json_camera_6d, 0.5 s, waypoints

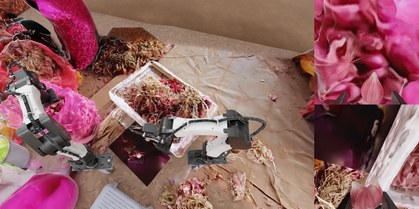R 38 211 814, 0 50 87, 40 -79 46, 35. L -555 -7 827, -22 26 94, 81 -49 32, 53. Camera 1244, -1 -50 -86
{"right": {"position": [0.038, 0.211, 0.814], "rotation": [-0.918, -0.343, 0.199, 0.397, -0.794, 0.460], "gripper": 0.035}, "left": {"position": [-0.555, -0.007, 0.827], "rotation": [-0.546, -0.832, 0.097, 0.807, -0.492, 0.325], "gripper": 0.053}}

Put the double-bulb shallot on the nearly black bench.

{"right": {"position": [-0.048, 0.309, 0.821], "rotation": [-0.987, -0.136, 0.081, 0.158, -0.855, 0.493], "gripper": 0.030}, "left": {"position": [-0.555, -0.006, 0.827], "rotation": [-0.546, -0.832, 0.097, 0.807, -0.492, 0.325], "gripper": 0.054}}
